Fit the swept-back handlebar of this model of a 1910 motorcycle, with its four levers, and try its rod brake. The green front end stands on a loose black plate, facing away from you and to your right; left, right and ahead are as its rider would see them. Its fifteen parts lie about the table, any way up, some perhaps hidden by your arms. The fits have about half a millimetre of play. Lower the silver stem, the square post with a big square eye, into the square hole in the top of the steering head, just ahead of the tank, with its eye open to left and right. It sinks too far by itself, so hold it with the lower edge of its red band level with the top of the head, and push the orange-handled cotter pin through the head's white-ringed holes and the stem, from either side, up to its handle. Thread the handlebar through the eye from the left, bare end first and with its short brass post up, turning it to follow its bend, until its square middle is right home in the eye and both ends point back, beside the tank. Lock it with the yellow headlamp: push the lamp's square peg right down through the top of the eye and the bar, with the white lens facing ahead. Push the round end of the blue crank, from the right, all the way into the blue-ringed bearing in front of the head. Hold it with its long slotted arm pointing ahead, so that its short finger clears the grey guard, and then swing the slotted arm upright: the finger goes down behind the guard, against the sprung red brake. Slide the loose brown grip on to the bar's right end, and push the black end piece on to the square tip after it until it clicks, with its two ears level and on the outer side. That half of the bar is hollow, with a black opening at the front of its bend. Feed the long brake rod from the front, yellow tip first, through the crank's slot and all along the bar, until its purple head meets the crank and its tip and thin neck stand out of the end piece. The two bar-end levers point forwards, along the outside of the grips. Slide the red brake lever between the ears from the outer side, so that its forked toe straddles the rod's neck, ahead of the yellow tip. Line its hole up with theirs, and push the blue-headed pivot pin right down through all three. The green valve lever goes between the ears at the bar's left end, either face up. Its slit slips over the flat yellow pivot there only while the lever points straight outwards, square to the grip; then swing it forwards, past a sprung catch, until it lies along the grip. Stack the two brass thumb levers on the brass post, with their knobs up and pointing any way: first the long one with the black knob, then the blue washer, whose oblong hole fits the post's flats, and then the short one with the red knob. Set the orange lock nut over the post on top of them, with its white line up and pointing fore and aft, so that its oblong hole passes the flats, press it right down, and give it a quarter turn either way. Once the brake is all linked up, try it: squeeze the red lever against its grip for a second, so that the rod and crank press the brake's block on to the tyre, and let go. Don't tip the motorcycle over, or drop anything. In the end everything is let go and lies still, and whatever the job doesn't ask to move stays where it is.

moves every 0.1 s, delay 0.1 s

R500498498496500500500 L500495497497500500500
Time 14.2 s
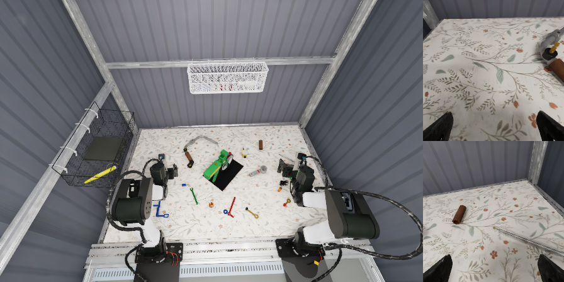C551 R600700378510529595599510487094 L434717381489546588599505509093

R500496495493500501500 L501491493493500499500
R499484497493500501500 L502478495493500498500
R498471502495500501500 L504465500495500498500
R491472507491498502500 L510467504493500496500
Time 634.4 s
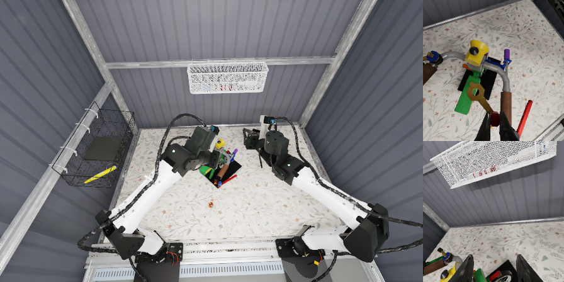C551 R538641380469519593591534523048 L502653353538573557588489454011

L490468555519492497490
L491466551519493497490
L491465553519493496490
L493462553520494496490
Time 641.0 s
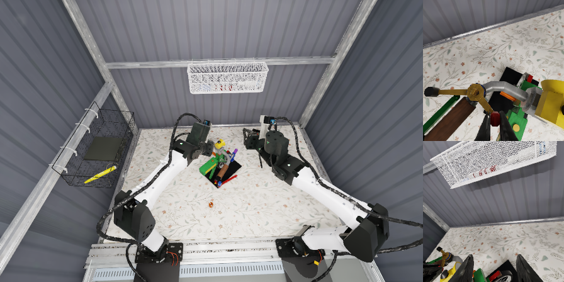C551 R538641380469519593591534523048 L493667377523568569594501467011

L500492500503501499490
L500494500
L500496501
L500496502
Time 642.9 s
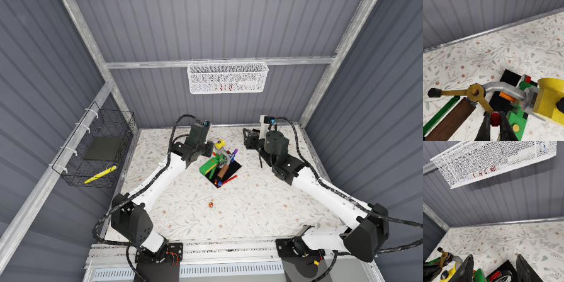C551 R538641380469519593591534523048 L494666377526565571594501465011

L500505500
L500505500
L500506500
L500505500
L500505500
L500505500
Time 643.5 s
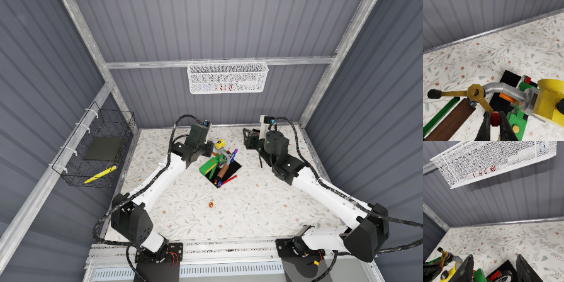C551 R538641380469519593591534523048 L494666377526565571594501465011

L500505500
L500505500
L500505500
L500505500
L500505500
L500503500
L500502501498500502490
L501502500
L501502499
L500503499
L498503499
L498504499
L497504499
L497504500
L497504501
L499504501
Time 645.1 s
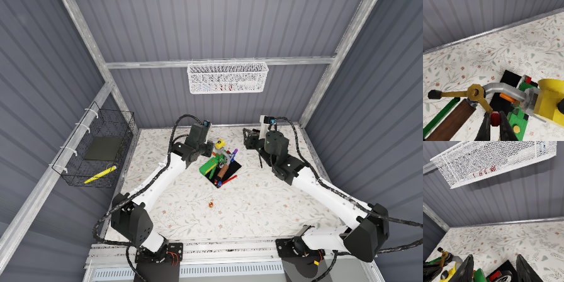C551 R538641380469519593591534523048 L493666377526565571594502465011

L502505500
L502505499
L502505498
L501505499
L501505499
L500505499
L501505499
L500505499
L500505499
L500504499
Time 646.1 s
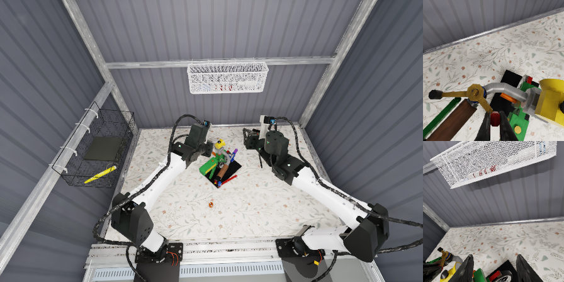C551 R538641380469519593591534523048 L493667377525565571594502465011

L500504499
L500503499
L500503499
L500503498
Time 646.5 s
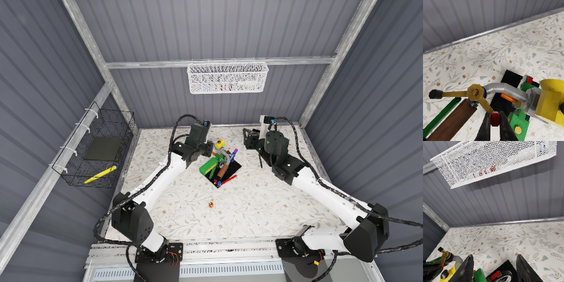C551 R538641380469519593591534523048 L493667378525566571594503465011

L500503498
L500503499
L500503499
L500503499
L500503499
L500503499
L499502499
L498502500498501500490
L498503500
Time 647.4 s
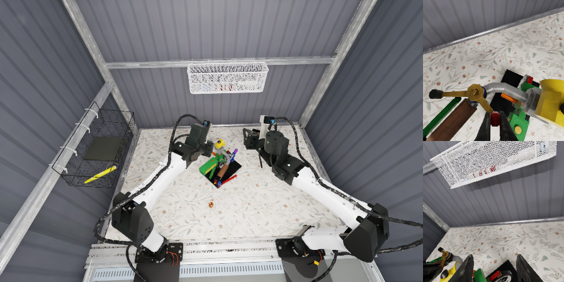C551 R538641380469519593591534523048 L493667377524566571594503465011

L498503501
hold
hold
hold
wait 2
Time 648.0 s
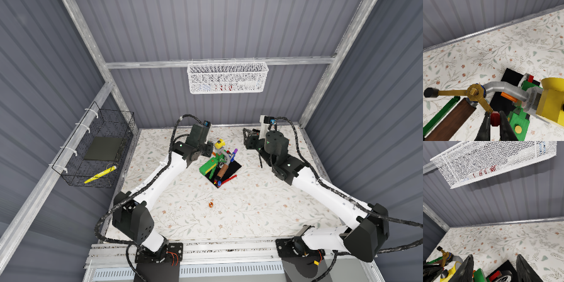C551 R538641380469519593591534523048 L493668377524567570594502465011

hold
hold
hold
hold
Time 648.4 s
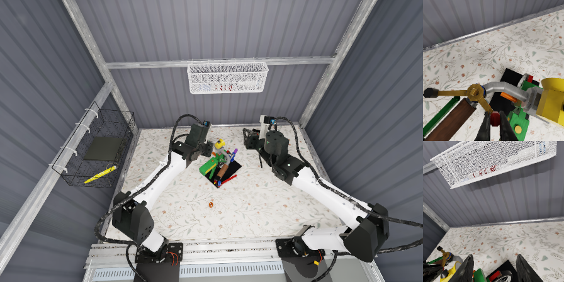C551 R538641380469519593591534523048 L493668377525567570594502465011

hold
L500501499500500500528
L500500500500500501528
L500499500501500500521
L500492503
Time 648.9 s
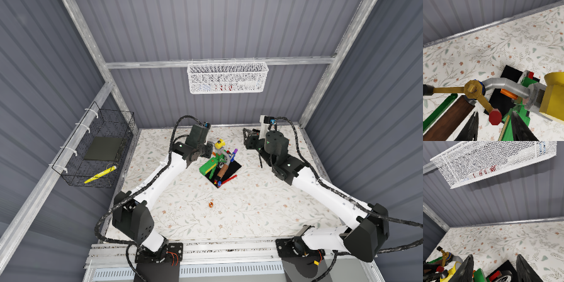C551 R538641380469519593591534523048 L493670376525569568593501464038

L497486490501501501500
L494479477500503502500
L491484465495507503500
L490486457493510504500
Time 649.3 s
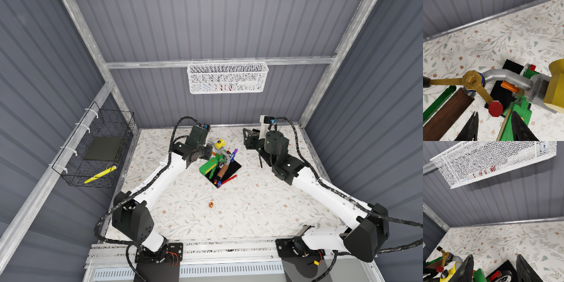C551 R538641380469519593591534523048 L491671372524573564593502462038

L490495454490513505509
L490506452488515506509
L492509460489513505505
L490511460489514506500
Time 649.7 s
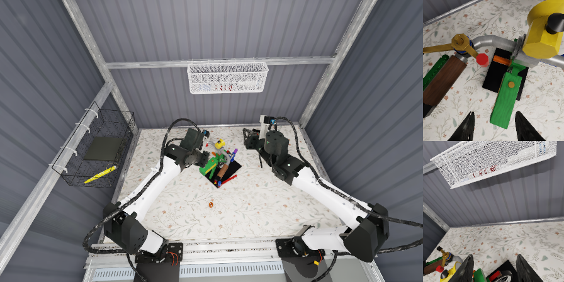C551 R538641380469519593591534523048 L488672359528581551587501450046

L489509459489515505500
L490506465491513504500
L488506462492516504500
L487507460493519504500
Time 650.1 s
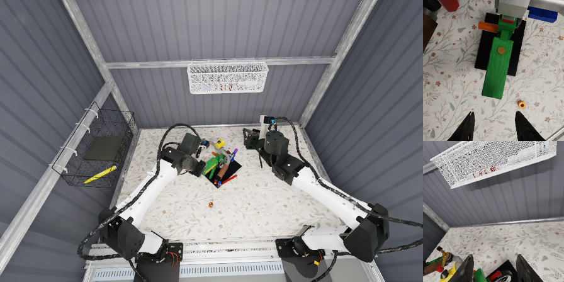C551 R538641380469519593591534523048 L485676349529588538580499440046

L489505467494516503500
L489505466495519503500
L489507464496522502500
L487511458495525501500
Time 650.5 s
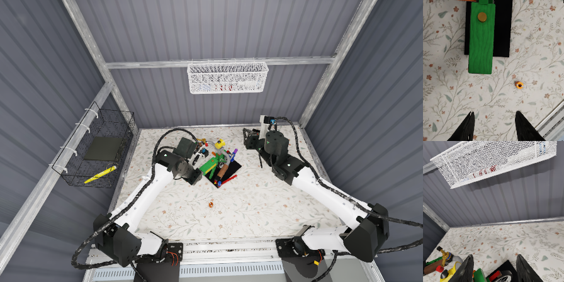C551 R538641380469519593591534523048 L481680339531591526568497427046

L487510455496527500500
L489509456497529498500
L491510455497530497500
L494510457498530495500
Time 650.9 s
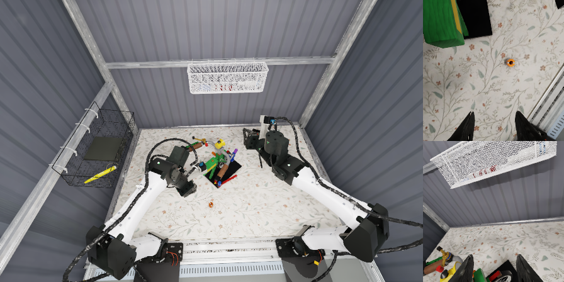C551 R538641380469519593591534523048 L475685326536592513549493413046

L497509459498530493500
L502509466500529489500
L507509473500529487500
L514511486501527484500
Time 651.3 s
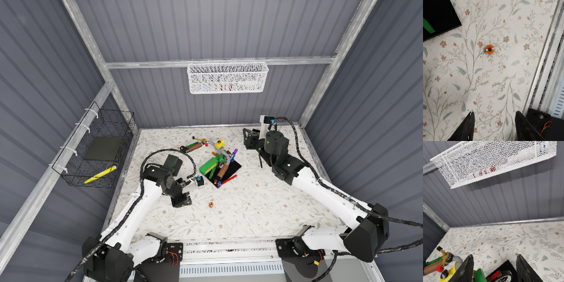C551 R538641380469519593591534523048 L473690317544590500524489404046

L519512497502526481500
L523517509503524478500
L525519517504522476500
L525520522507520474500
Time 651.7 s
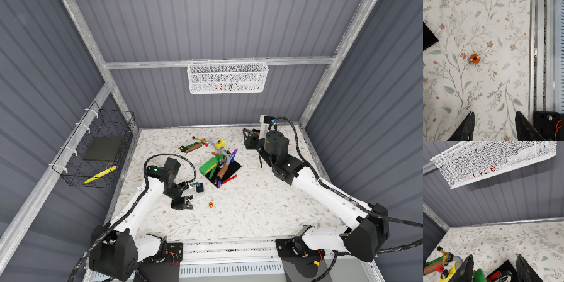C551 R538641380469519593591534523048 L476698318556582487501484401046

L525519524508518473500
L522520523509516472500
L520520521509514472500
L515510513508510478500
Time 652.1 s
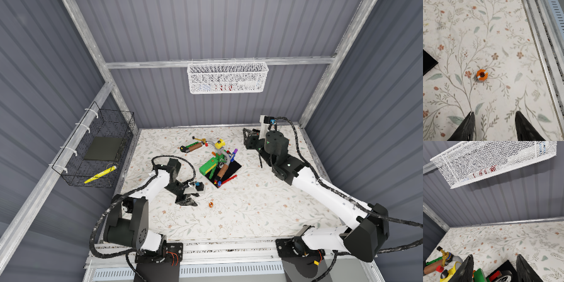C551 R538641380469519593591534523048 L481709325570569481484490402046

L513508511508506481500
L511505510507504482500
L509506508504503484500
L509508505501502487500
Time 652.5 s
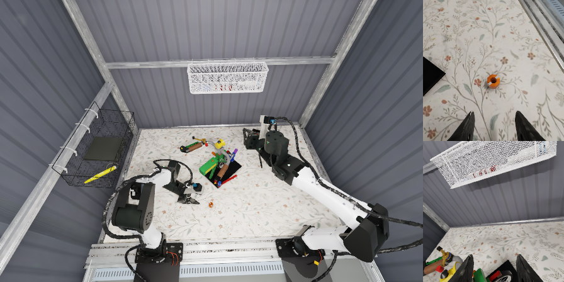C551 R538641380469519593591534523048 L482715329578560482478499402046

L510505502500501489500
L510503500499500491500
L509503499498500492500
L508499499498500493500
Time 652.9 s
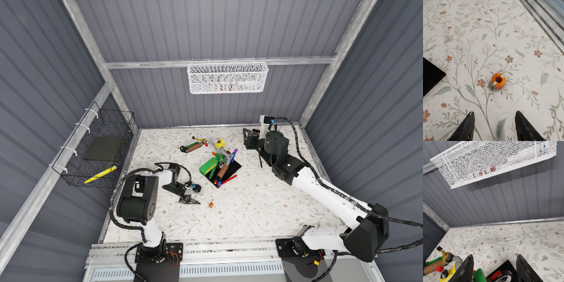C551 R538641380469519593591534523048 L484719330581556483477503403046

L509498496497501494500
L510497493497501495500
L511498491496501495500
L511499490495501495500
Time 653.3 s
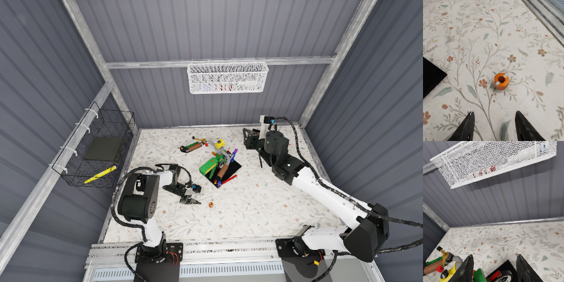C551 R538641380469519593591534523048 L485720330582555483477504403046

L509497493495501496500
L507495495495500496500
L506494495495500496500
L506494495495500496500
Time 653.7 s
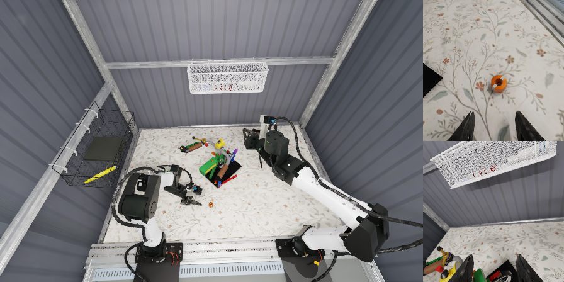C551 R538641380469519593591534523048 L485721330582555482476505403046

L506494495494500496500
L505495495495499497500
L503496496495499498500
L502497498
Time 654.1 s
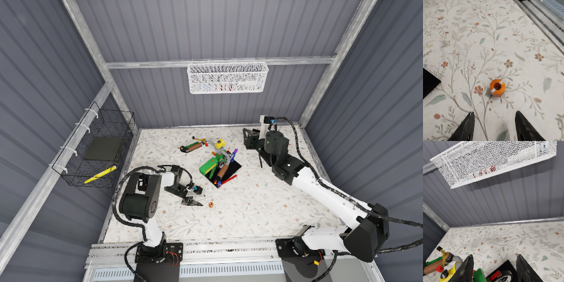C551 R538641380469519593591534523048 L487720329584552481476503403046

L501498499
hold
hold
hold
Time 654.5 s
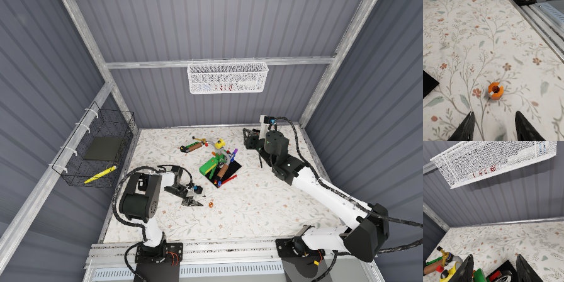C551 R538641380469519593591534523048 L487719328584551480477500403046

hold
L506503502
L512506503502498500500
L516509501
L515511498502499500500
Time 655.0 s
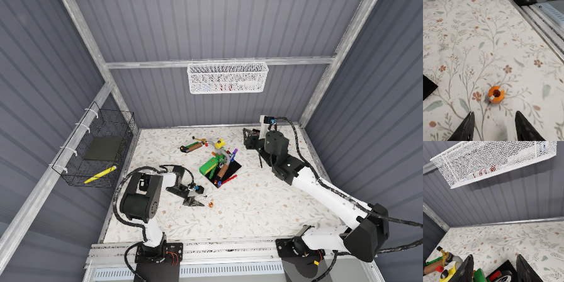C551 R538641380469519593591534523048 L490721327584551479476500403046

L511507501
L509505503503499499500
L508506502
L507507500
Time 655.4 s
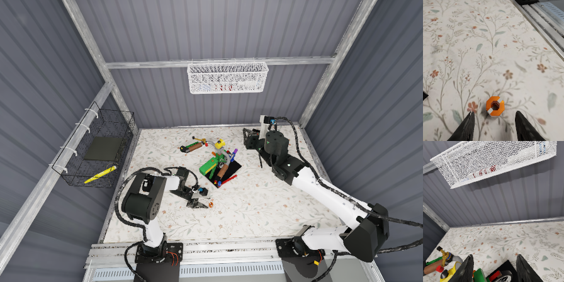C551 R538641380469519593591534523048 L493722326584551479476499403046

L507507499
L507507500
L506506500
L505506500502500500500
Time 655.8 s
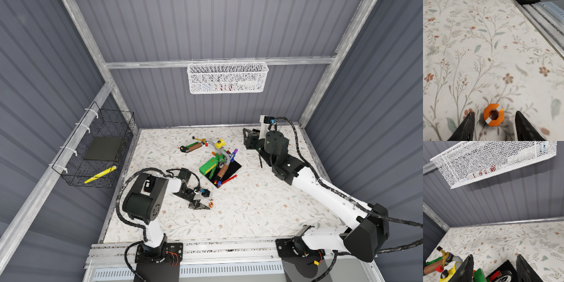C551 R538641380469519593591534523048 L496724325584551479476499403046

L504506500
L502506500
L500505500
L499504501
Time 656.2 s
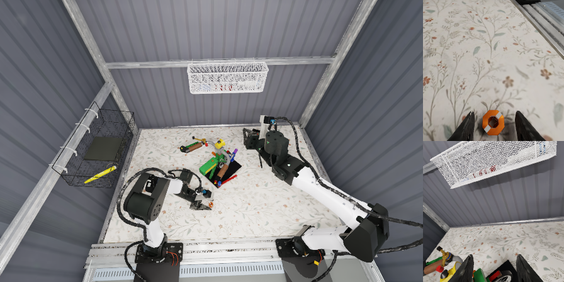C551 R538641380469519593591534523048 L497724325584550479476499403046

L499504501
L499504501
L499504501
L499504501
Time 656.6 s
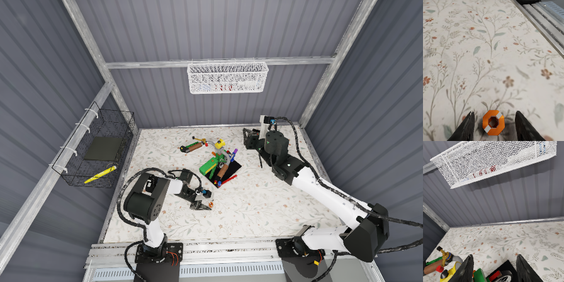C551 R538641380469519593591534523048 L497724325584550479476500403046

L499503501
L499502501
hold
hold
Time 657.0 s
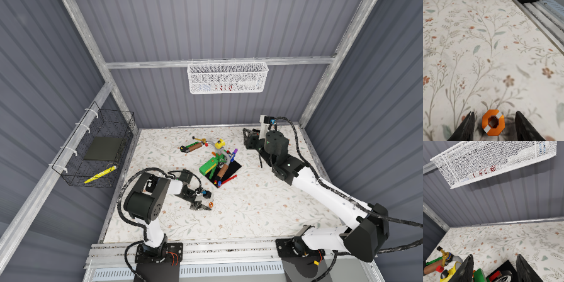C551 R538641380469519593591534523048 L497725325584550480476501403046

L499501500500500501460
L499501500500500501460
L500501500500500501475
L500501500500500501480
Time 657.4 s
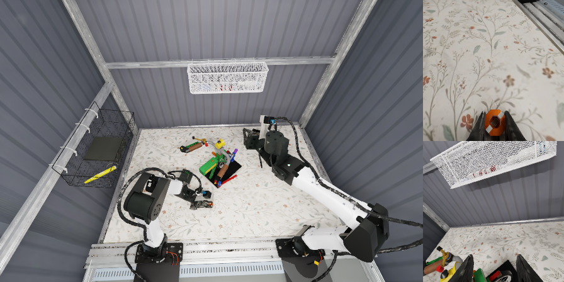C551 R538641380469519593591534523048 L497725325584550480476501403022

L499501500500500501480
L499501501500500501480
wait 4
L499492498498500501490
L498485495497501501490
L496478493497501501490
L495471493
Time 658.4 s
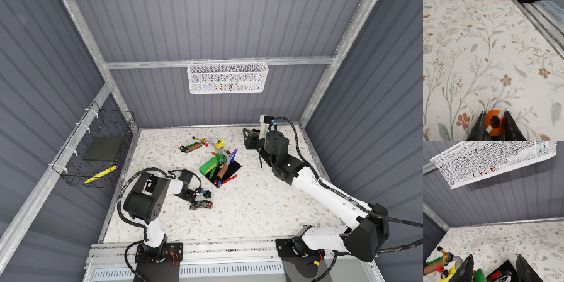C551 R538641380469519593591534523048 L496724323582552477476495403022

L489468490500501500490
L483469487499499500490
L476467496500496502490
L473464504503494504490
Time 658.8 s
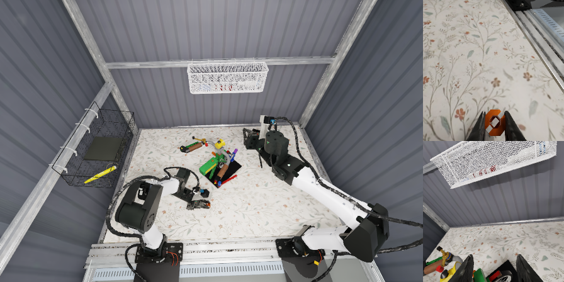C551 R538641380469519593591534523048 L492715321582553478478494403022

L471458520508492506490
L472453531512491508490
L474448536513490510490
L477447537513489511490
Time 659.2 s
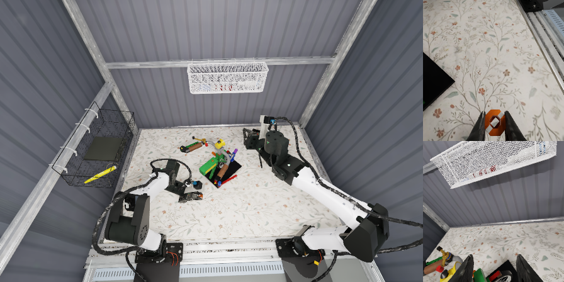C551 R538641380469519593591534523048 L483702331579560494489504401022

L481443533510486510490
L483441531508482508490
L485438530506478506490
L487436530505474504490
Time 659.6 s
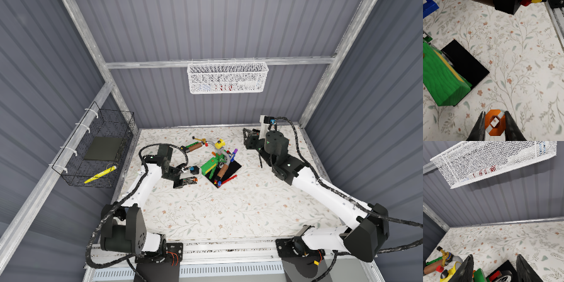C551 R538641380469519593591534523048 L478685343573568512502515401022

L489442532503472502490
L491448533502470501490
L493457534501469500490
L496461536502469500490
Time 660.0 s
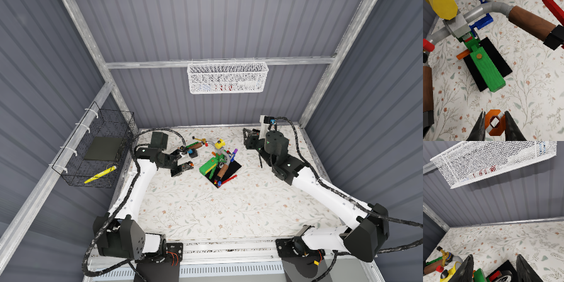C551 R538641380469519593591534523048 L475670352564571531527517405022

L498464539504469499490
L499465543506469498490
L500465545508469496490
L501462545509469494490
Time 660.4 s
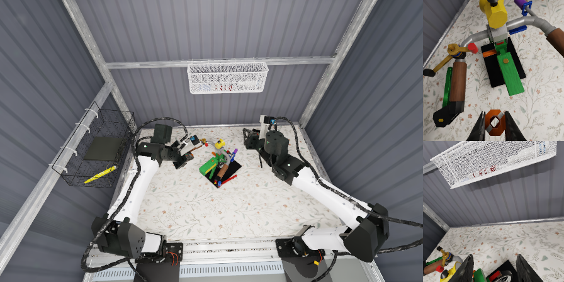C551 R538641380469519593591534523048 L476664360552573545551516415022

L502457544512469491490
L502453542514469490490
L502452540515469488490
L502450540516469487490
